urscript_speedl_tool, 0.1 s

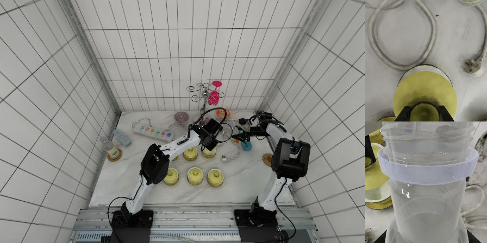R 306 740 528, -81 49 32, 31 -9 95, 62. L 157 768 463, 35 88 31, 66 0 -75, 28. Camera 896, -1 77 64, 100 1 0

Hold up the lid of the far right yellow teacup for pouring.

speedl(in_tool([0.025, 0.016, 0.001, 0.24, -0.07, -0.21]), a=5) # right
rq_move(90) # right
speedl(in_tool([-0.035, 0.000, 0.061, 0.00, 0.00, 0.00]), a=5) # left
rq_move(185) # left
